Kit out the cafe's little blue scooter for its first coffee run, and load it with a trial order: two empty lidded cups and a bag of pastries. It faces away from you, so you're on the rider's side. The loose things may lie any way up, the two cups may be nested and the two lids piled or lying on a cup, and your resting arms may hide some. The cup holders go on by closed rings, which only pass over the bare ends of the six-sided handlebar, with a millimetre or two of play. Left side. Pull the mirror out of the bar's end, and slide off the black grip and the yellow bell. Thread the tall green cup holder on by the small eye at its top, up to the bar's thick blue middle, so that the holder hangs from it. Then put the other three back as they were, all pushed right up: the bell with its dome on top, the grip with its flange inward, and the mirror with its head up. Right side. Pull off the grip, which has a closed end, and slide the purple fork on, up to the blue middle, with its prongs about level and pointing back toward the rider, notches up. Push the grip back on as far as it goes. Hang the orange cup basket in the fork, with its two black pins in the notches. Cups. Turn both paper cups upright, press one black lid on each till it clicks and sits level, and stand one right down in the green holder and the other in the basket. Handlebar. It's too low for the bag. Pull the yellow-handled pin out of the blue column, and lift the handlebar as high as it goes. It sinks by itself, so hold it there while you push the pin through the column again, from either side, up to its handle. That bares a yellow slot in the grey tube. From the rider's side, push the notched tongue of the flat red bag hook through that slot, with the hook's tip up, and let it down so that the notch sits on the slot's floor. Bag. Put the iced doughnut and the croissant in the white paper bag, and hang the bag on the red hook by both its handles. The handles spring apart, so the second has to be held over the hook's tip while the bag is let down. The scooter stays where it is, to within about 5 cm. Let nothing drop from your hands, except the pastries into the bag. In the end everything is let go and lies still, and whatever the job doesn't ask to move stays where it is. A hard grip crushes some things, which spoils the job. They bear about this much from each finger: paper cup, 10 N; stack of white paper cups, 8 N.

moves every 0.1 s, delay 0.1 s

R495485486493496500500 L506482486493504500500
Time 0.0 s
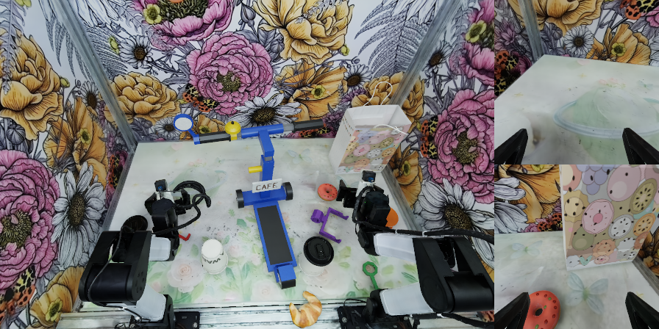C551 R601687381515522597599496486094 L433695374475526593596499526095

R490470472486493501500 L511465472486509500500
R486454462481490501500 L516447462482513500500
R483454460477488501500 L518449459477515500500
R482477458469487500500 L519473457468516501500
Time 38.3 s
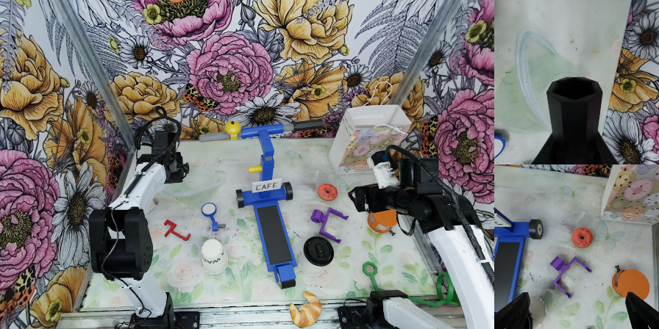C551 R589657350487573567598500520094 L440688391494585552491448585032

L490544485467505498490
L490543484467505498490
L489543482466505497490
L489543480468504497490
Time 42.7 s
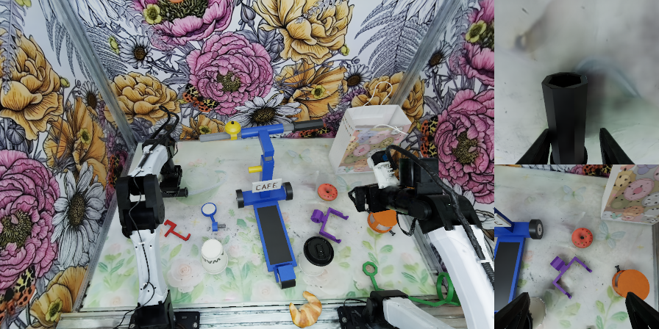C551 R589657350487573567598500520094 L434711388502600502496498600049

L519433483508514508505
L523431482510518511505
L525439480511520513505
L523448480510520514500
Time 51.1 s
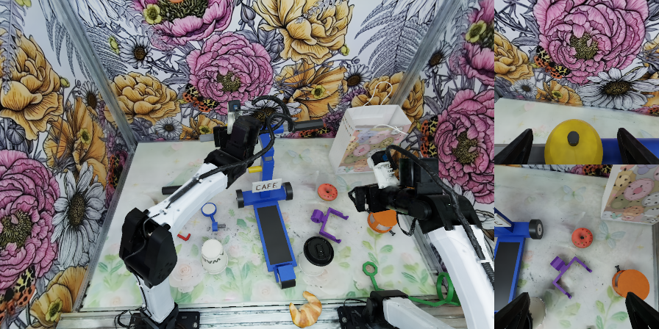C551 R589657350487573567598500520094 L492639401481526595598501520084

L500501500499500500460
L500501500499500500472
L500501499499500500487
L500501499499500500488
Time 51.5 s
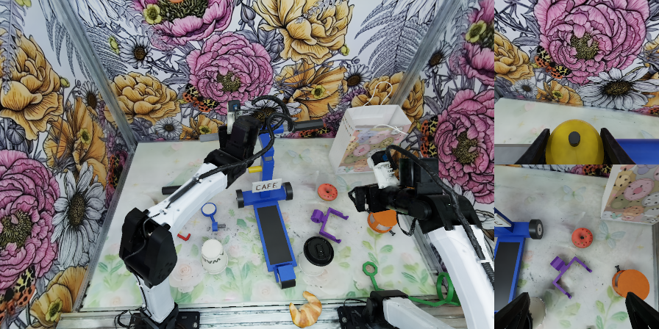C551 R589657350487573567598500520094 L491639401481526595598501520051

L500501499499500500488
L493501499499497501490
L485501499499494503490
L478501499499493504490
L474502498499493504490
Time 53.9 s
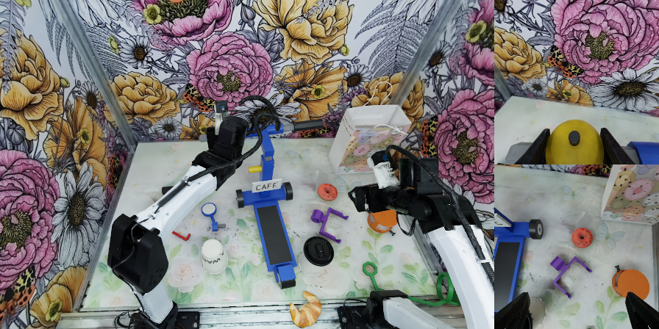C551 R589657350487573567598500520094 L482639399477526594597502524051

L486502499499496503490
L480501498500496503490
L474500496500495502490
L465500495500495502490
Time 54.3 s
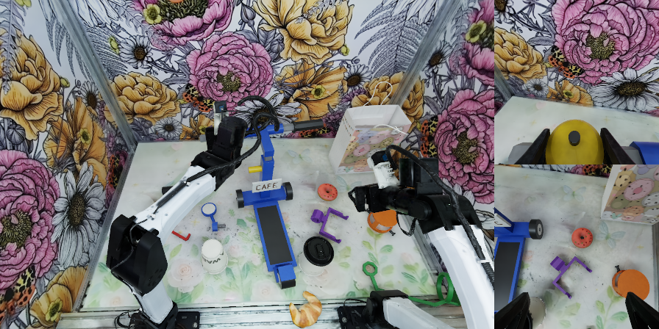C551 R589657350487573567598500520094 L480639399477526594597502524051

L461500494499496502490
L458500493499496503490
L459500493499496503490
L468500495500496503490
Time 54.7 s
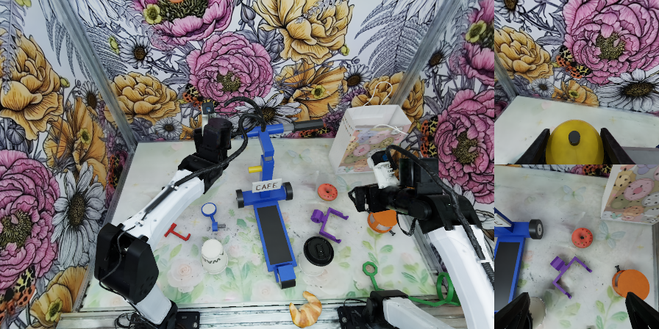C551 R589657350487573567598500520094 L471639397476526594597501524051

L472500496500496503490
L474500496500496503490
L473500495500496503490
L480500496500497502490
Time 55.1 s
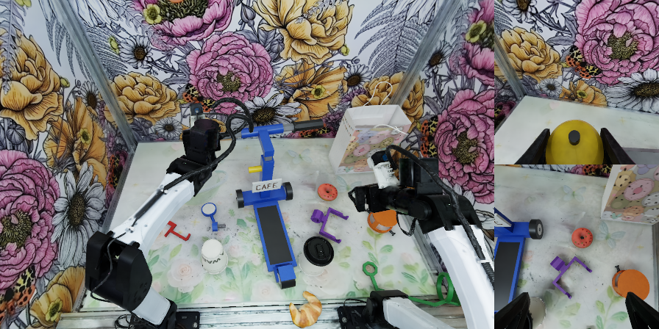C551 R589657350487573567598500520094 L461639396472527592596503528051

L491499497501501500490
L504492496503505498490
L507487496504507497490
L507485496505508496490
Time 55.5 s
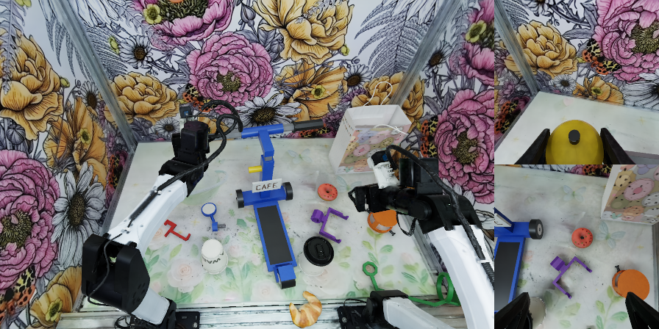C551 R589657350487573567598500520094 L455643395467529590594507532051

L508485496505509496490
L511485496505509496490
L515485498505508496490
L518485499506507496490
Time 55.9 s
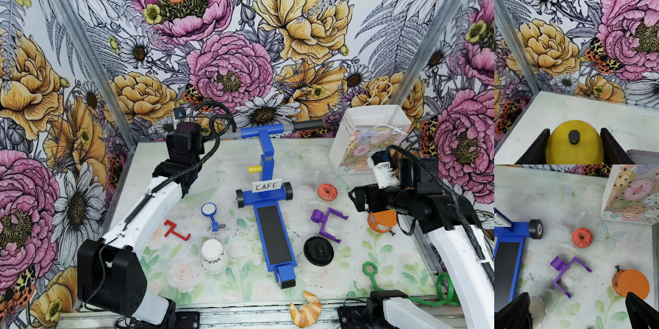C551 R589657350487573567598500520094 L452643395469530590595506531051

L518485499506507497490
L517485499506507497490
L517485499506507497490
L515484499506506497490
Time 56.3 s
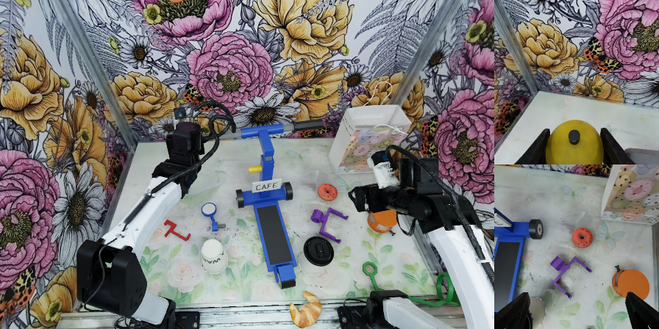C551 R589657350487573567598500520094 L453642395471529591596505529051

L511487499505504497490
L509493500503502498490
L505498500
hold
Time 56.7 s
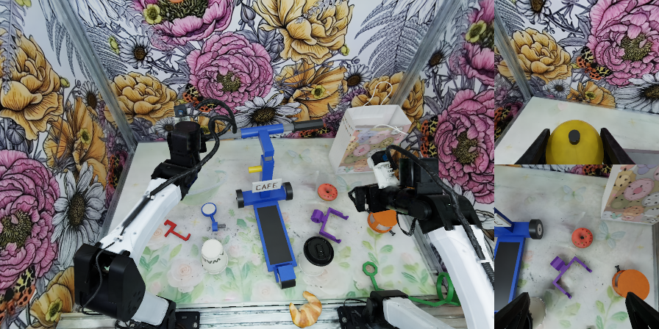C551 R589657350487573567598500520094 L456639395475525593597502525051

hold
L499502501
L499502501
L499502501
L499502500
L499502500
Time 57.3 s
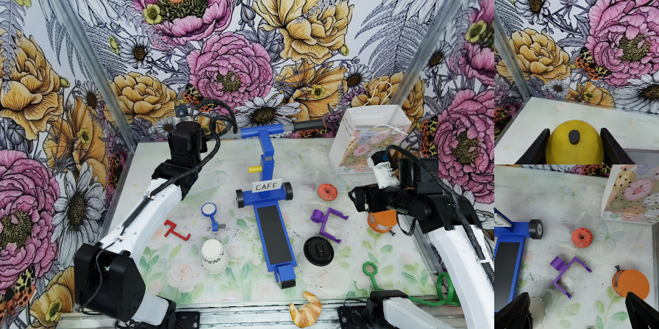C551 R589657350487573567598500520094 L456639395475525593597502525051

L499502500
hold
hold
hold
hold
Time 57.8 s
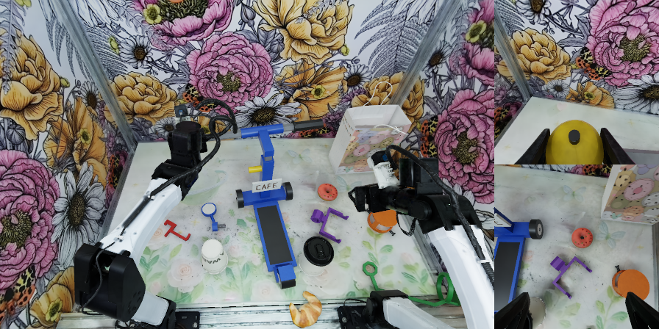C551 R589657350487573567598500520094 L456639394474525593597501526051

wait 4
L490509492494501500490
L480517484489502500490
L473524476484503499490
L476517477487502499490
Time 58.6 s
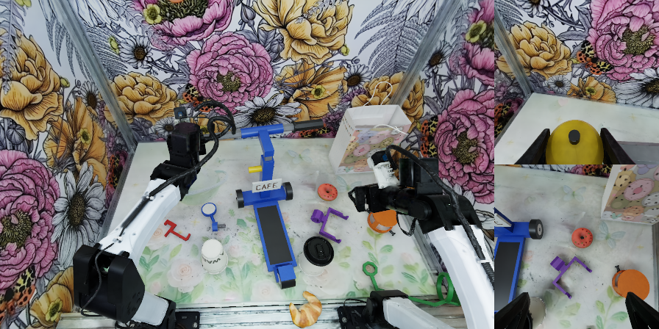C551 R589657350487573567598500520094 L452643392475533591597504526051

L479517475487503498490
L482523473486504498490
L476531469483504498490
L482524475486503498490
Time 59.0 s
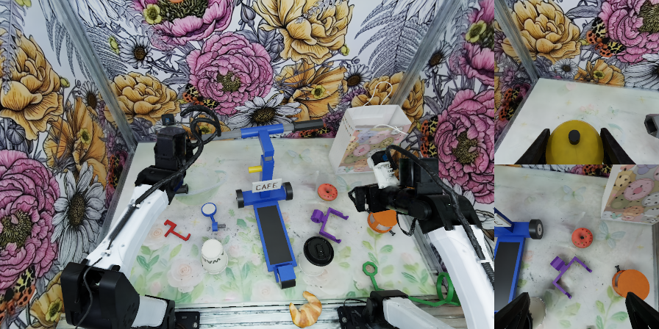C551 R589657350487573567598500520094 L444649384476545586597505525051

L485524475486504498490
L487527473485505498490
L482532468483504498490
L486525473486504498490
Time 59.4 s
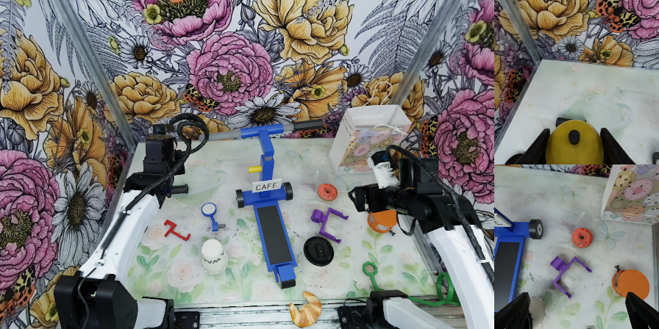C551 R589657350487573567598500520094 L438657377477557579597506523051

L489525473486504498490
L489527471485505498490
L486533466483504498490
L489526472486504498490
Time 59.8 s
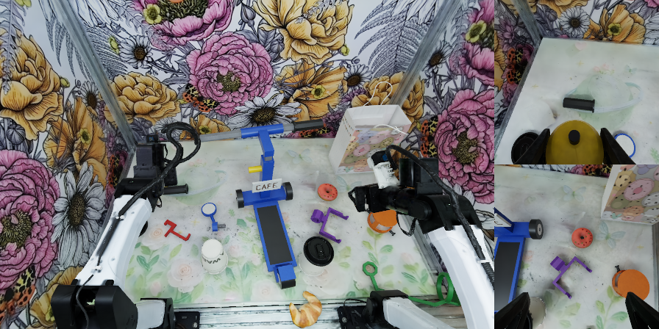C551 R589657350487573567598500520094 L434665370479568571597507522051

L492527472486505497490
L492528471485505497490
L489533466483505497490
L493526471487504497490
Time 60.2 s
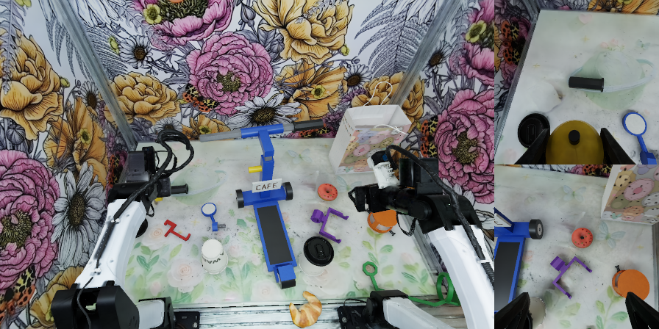C551 R589657350487573567598500520094 L430674362482578560598508519051

L494526470487505497490
L495527469486505497490
L492532465484505496490
L495526471487505497490
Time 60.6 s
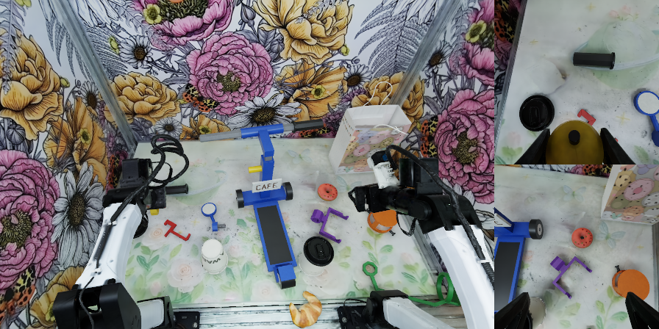C551 R589657350487573567598500520094 L427681356484584551598508517051

L496527469486506496490
L497528468485506496490
L495533463483506495490
L498527469485505495490
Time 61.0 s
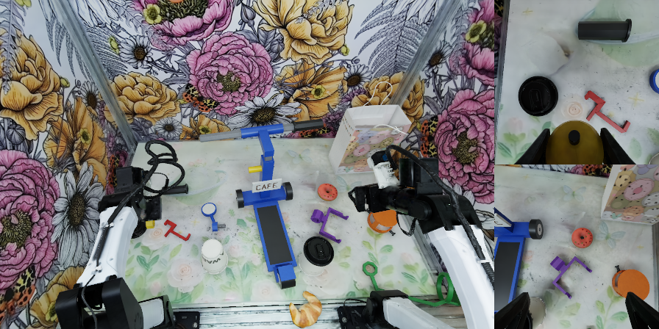C551 R589657350487573567598500520094 L424690346488591539599508513051

L499528468484505495490
L500530466484506494490
L498535459481506494490
L500528465484505494490
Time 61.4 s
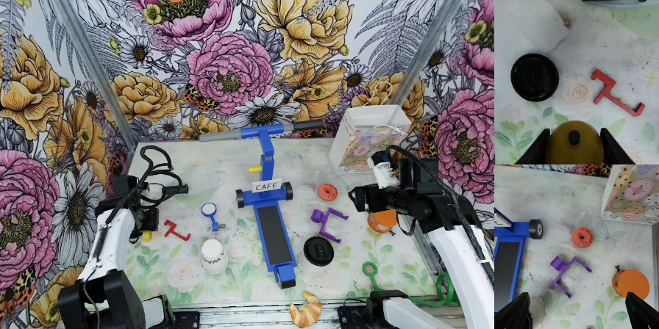C551 R589657350487573567598500520094 L422698338491596527599507510051

L502526468486505494490
L503525470487505494490
L503526469487504494490
L503524472488504494490
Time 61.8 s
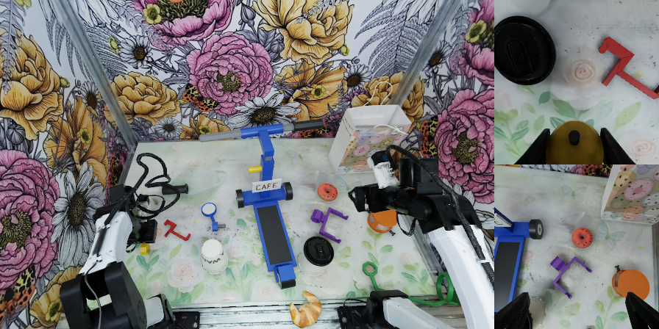C551 R589657350487573567598500520094 L421705331494599516600505506051

L504517477491504495490
L504515483493503496490
L505515488495502496490
L504515491496501496490
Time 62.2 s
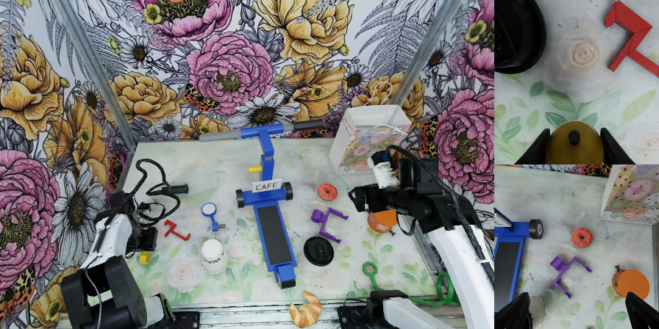C551 R589657350487573567598500520094 L421710327496599510600504504051

L504514492497501497490
L504513493497501497490
L504512493497500497490
L504513493497500497490
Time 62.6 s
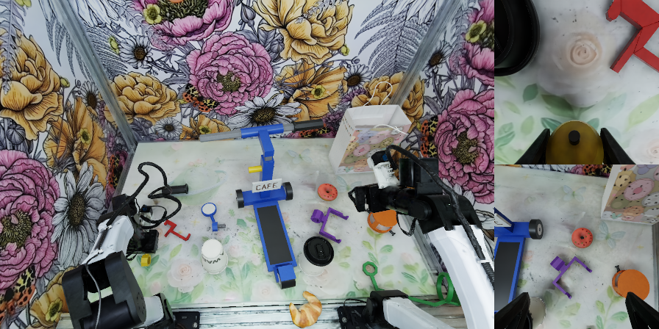C551 R589657350487573567598500520094 L421713327496599510600503504051

L504510492497500497490
L504507492497500497490
L504504492497500497490
L504504492497500497490
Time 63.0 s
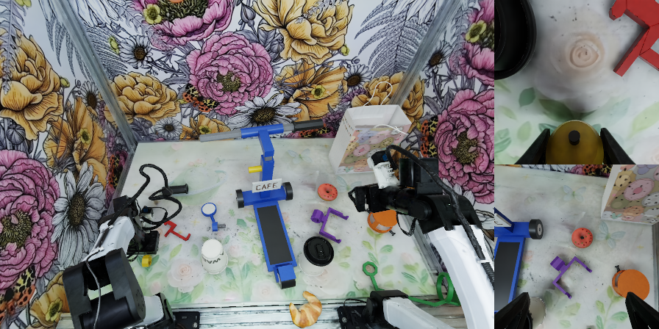C551 R589657350487573567598500520094 L421714327496599511600504504051

L504504491497500496490
L504504491497500497490
L504503493497501497490
L504501496498501498490
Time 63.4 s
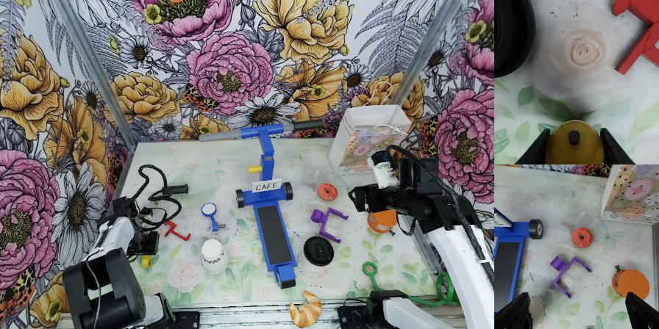C551 R589657350487573567598500520094 L421715326497599510600503504051

L504501496
L503501496
L502501496
L502501497
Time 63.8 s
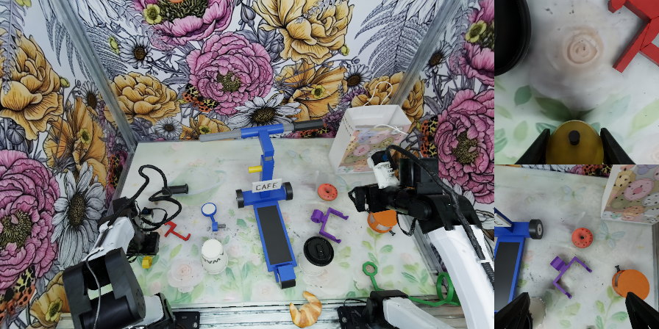C551 R589657350487573567598500520094 L421715326498600509600502503051

L501501498
hold
hold
hold
R506506492498508502500 L500501499500500500519
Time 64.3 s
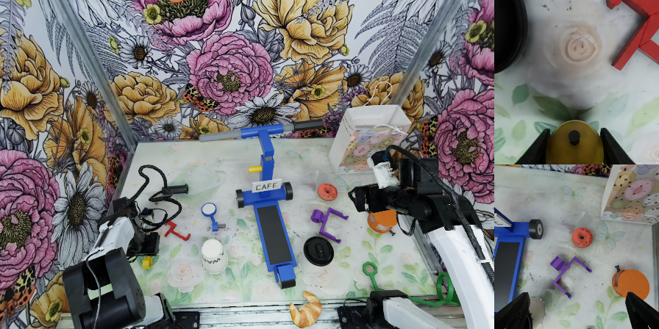C551 R589657350487573567598500520094 L422715326498600509600501503051

R511512484497515505500 L500501499500500500519
R516519476496521507493 L500487499500500500514
R518521473495525508493 L498472501
R520522473494527509493 L497459503503500501500
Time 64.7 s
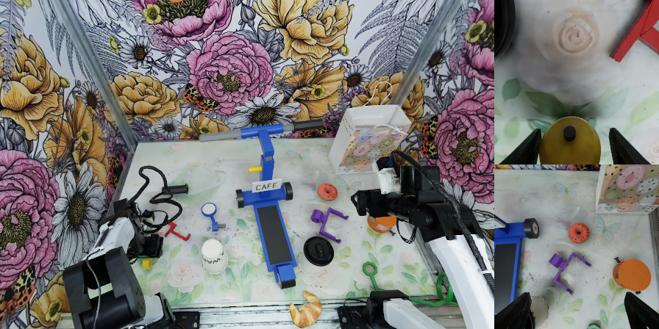C551 R591660344492574567600505506088 L423715323501600504600499503068

R521523474493528509500 L495450505505500502500
R521525473493529509494 L496462504504500502500
R521525472493529509500 L498477501
R522525471493529509495 L500489500
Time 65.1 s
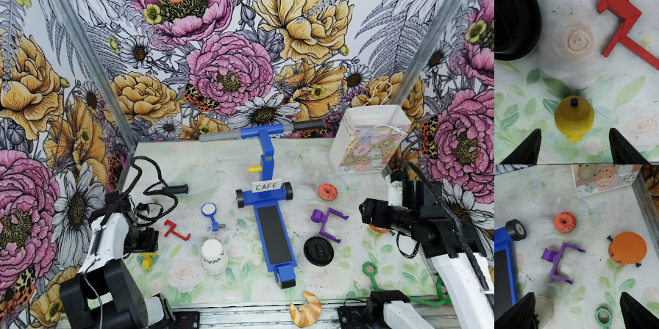C551 R597666337503577564597513481081 L422705323501600506600499504068

R522525471493529509500 L498491503502501502500
R521525470492529509494 L497491506504501503500
R520525469492528509495 L496491508505501503500
R520525469493528509493 L496491508505501503500
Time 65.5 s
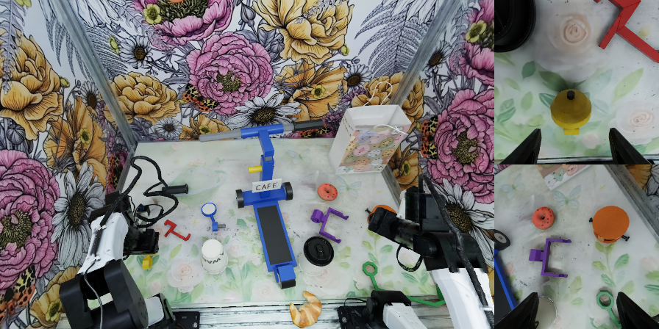C551 R603671329512580559587520455074 L423704322501600505600498504068

R520526469492528509500 L496492507504501503500
R519526469492528509494 L497495506503500502500
R518525469493527509500 L498498503
R517525468493527508494 L499500502
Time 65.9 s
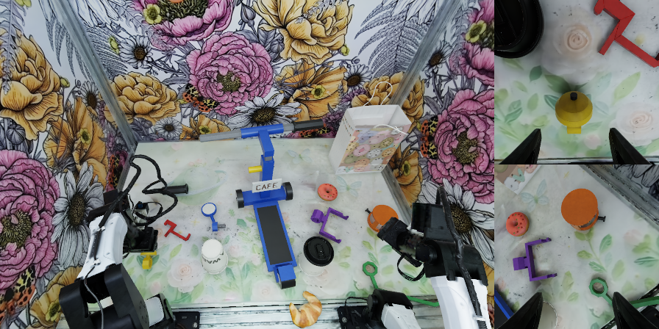C551 R610678322521584550569524432067 L422703324500600508600500503068

R516525468493526509500
R514524469493525509494
R513524469493524510500
R510524470494523510495
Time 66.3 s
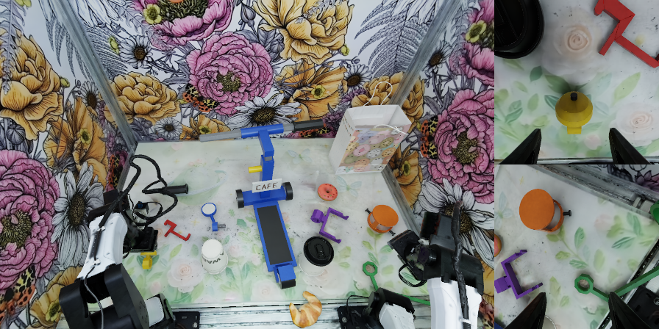C551 R617684313528588538545524414060 L422702324500600508600500503068

R510524470494523511500
R508524471494522511495
R508524471495521511500
R507525473494519511494
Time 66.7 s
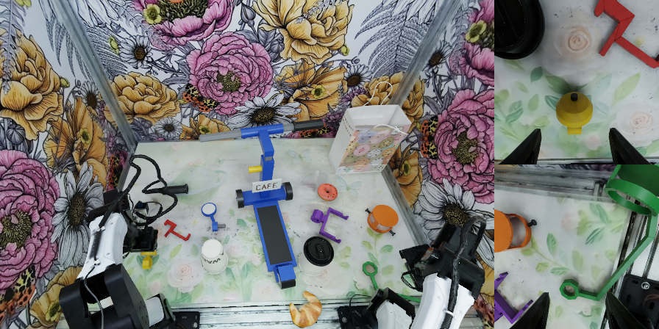C551 R624690304530592527515523404054 L422702324500600509600500503068

R507525473494518511500
R502518483495510509500
R503516485497509507500
R504514487498509506500
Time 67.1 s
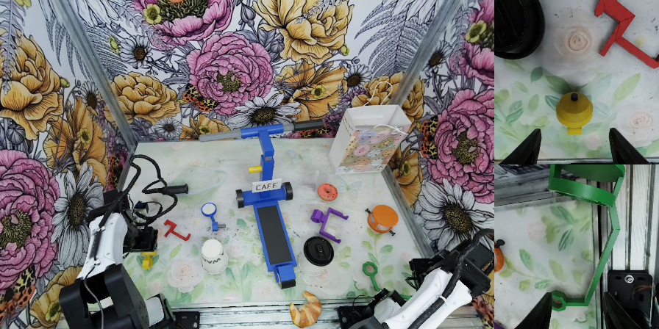C551 R627696297526595517495518402050 L422702324500600508600500504068

R505515485497511506500
R503512491498507505500
R502510493498505504493
R502509492498505504493
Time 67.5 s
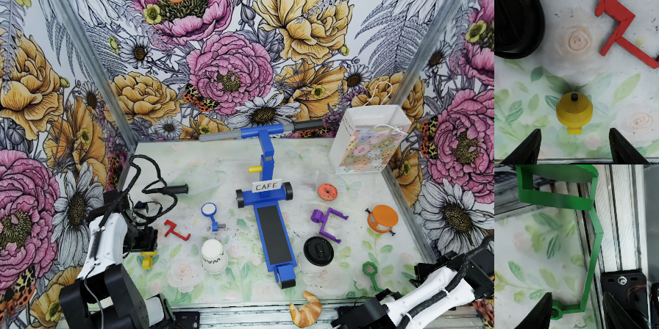C551 R629699294524596512483516403047 L422702324500600508600500504068

R502510491498506504500
R502510491498506504500
R501509492498505504500
R501509492498505504500
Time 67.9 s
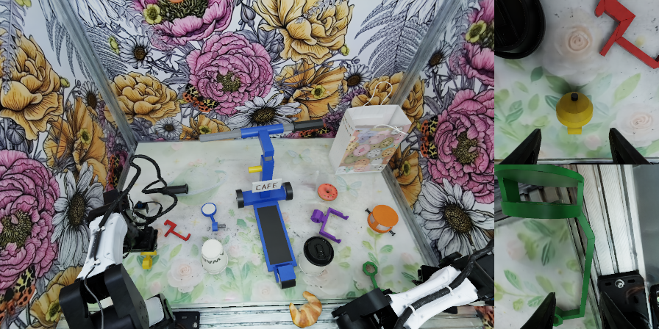C551 R631700291522597509475515404043 L422702324500600508600500504068

R500509492498505504500
R499508494498503503500
R498506496498501502500
R497504497
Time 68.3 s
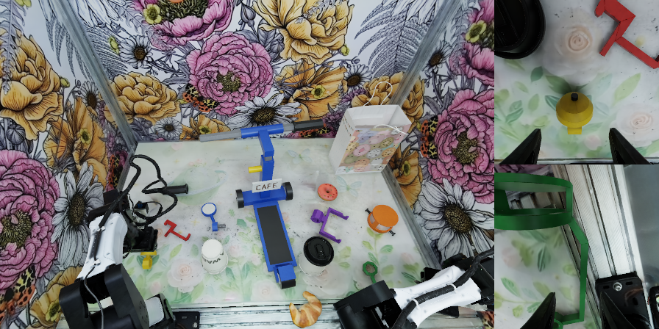C551 R632702290521597508472514405043 L422702324500600508600500504068

R496504496
R496504496
R496504496
R496504497
R497503497
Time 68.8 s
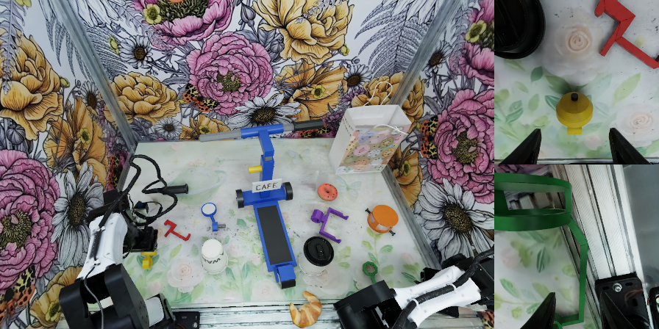C551 R632702290521597507471513405043 L422702324500600508600500504068

R497502498
R498501499
R498501499
R498501500
R498501500
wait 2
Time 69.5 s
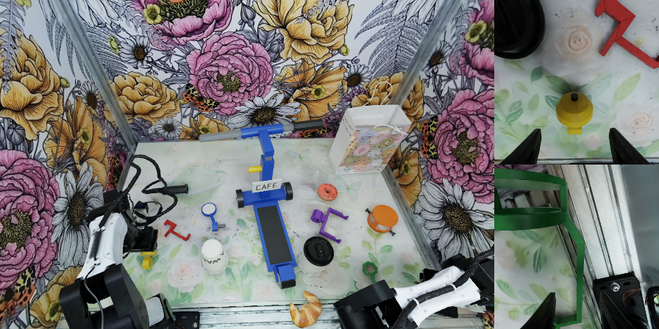C551 R631703289520598506471512405043 L422702324500600508600500504068

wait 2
R501511500500501501500
R502519500
R504524500499501501500
R509516501
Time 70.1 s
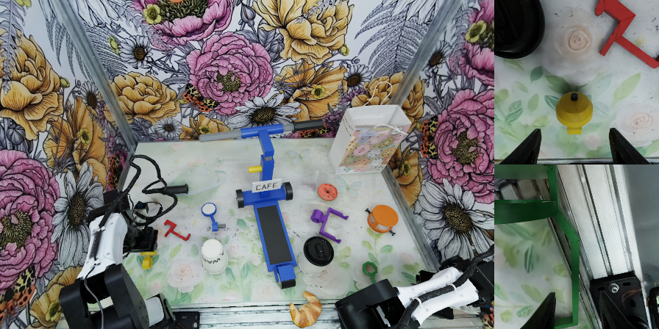C551 R629709289515599504471509405043 L422703324500600508600500504068

R513511503500501496500
R513509503501501495500
R512509503501501496500
R510508503501501496500
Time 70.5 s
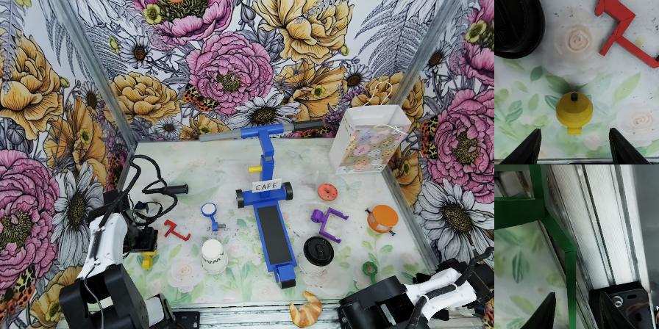C551 R630713289515599504471508405043 L422703324500600508600500504068

R511507503501501496500
R510507503501501496500
R510507503501501496500
R509505502501501496500
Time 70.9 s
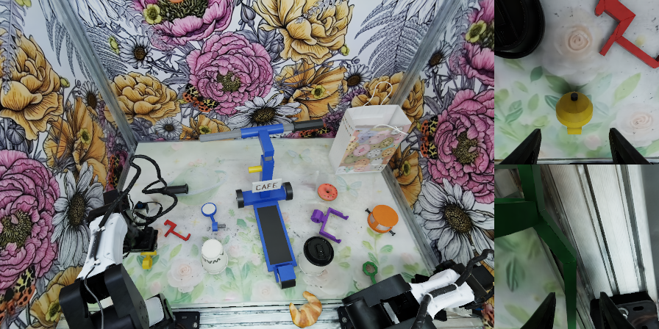C551 R631716289515599503471508405043 L422703324500600508600500504068

R509501502501501496500
R508499502502501496500
R507498502501501497500
R506498502501501497500
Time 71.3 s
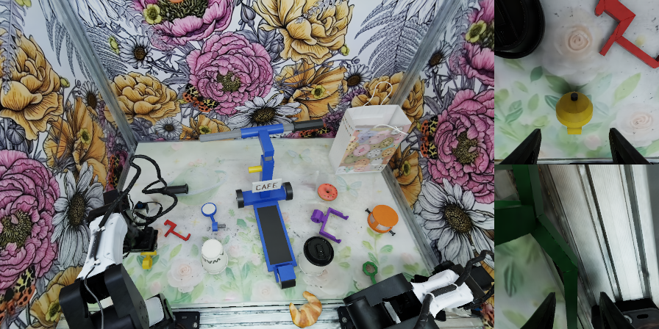C551 R631717289516599504471508405043 L422703324500600508600500504068

R506498502
R505498502
R504499501
R503499501
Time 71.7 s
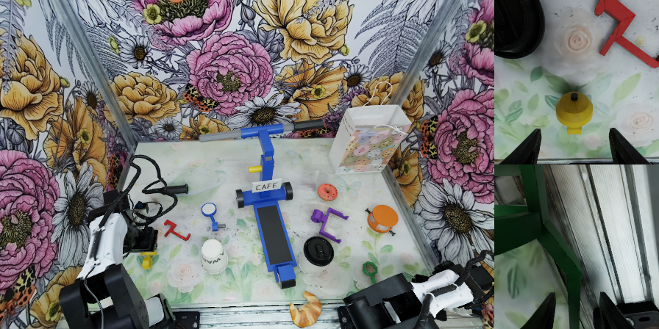C551 R633717289518598504471509405043 L422703324500600508600500504068

hold
hold
hold
hold
